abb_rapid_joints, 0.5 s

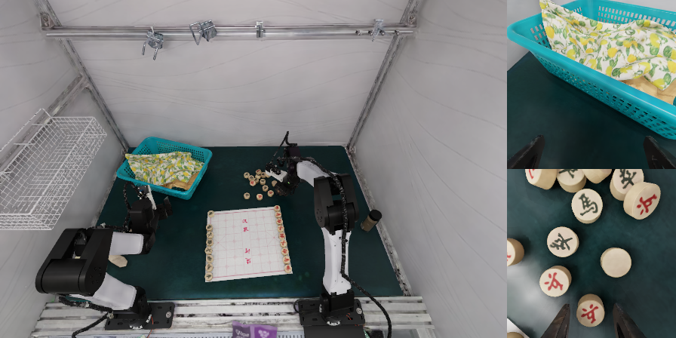R joints 9 125 92 -39 -14 -39, 466 -181 24, 24 28 -93, 77 -64 0, 40. L joints -1 89 21 43 -13 -7, 376 330 79, 88 21 -42, 24 -97 1, 93. Camera -127 -52 872, 64 -1 -77, -2 -100 0
T_ROB_R: MoveAbsJ [9.1,125.4,91.6,-39.3,-13.8,-38.9], vmax, fine, tool0;
T_ROB_R: g_MoveTo 39.8;
T_ROB_L: MoveAbsJ [-1.3,88.6,20.6,42.7,-13.3,-6.7], vmax, fine, tool0;
T_ROB_L: g_MoveTo 93.4;

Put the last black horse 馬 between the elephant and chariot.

T_ROB_R: MoveAbsJ [9.7,120.6,93.6,-41.4,-13.1,-37.9], vmax, fine, tool0;
T_ROB_R: g_MoveTo 34.4;
